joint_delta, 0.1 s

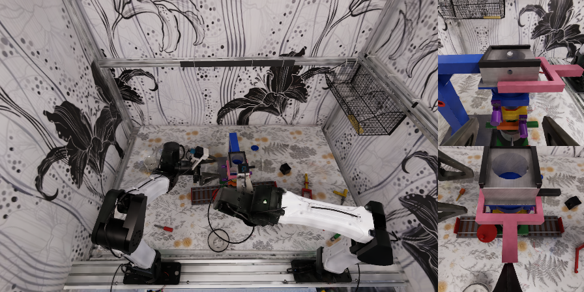R joints 73 91 85 -67 41 62, 204 -17 246, 71 4 -71, 6 -100 0, 0. L joints -12 92 48 23 72 19, 319 69 225, 8 -99 -14, -100 -8 -1, 71. Camera -129 58 897, 64 0 -77, -1 -100 -1

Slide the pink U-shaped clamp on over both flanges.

R495497500505499496500 L500500500500500500501
